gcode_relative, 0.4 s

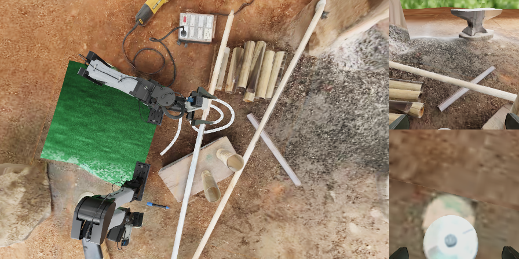R 17 -466 65, 9 -58 -81, -97 -24 6, 86. L 286 210 405, 99 8 -14, 8 -100 -1, 92. Camera 244 98 957, -1 5 -100, 97 24 0

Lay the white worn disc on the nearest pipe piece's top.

T1 G91 G1 X-0.8 Y0.1 Z-11.1 A-0.2 B-0.1 C0.1 S85.7
T2 G91 G1 X0.0 Y0.0 Z0.0 A0.0 B0.0 C0.0 S92.2
